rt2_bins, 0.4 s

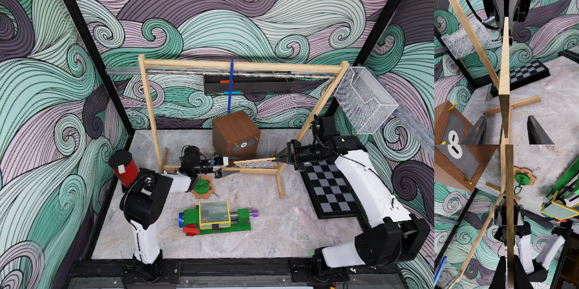R 305 -142 294, 24 77 -59, -91 -3 -42, 6. L 338 -12 209, 5 -100 0, -91 -4 -42, 44. Camera -128 68 888, 65 0 -76, -1 -100 0

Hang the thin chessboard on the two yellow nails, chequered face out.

0 128 128 128 128 128 128 255 128 128 128 128 128 128 132
